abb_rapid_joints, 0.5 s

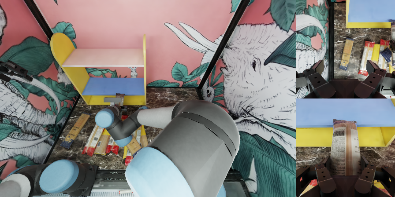R joints -132 -69 119 -177 -117 34, 396 162 168, 70 9 -71, 9 -100 -4, 59. L joints -170 -119 97 -83 -92 6, 290 485 486, 26 1 -97, 6 -100 0, 85. Camera -27 -59 798, 63 3 -77, 6 -100 1
T_ROB_R: MoveAbsJ [-132.1,-69.0,119.3,-177.3,-117.1,34.4], vmax, fine, tool0;
T_ROB_R: g_MoveTo 59.3;
T_ROB_L: MoveAbsJ [-170.4,-119.4,97.5,-82.8,-91.8,6.0], vmax, fine, tool0;
T_ROB_L: g_MoveTo 84.9;

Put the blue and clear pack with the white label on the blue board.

T_ROB_R: MoveAbsJ [-132.1,-67.1,114.8,-174.4,-119.8,34.0], vmax, fine, tool0;
T_ROB_R: g_MoveTo 19.5;
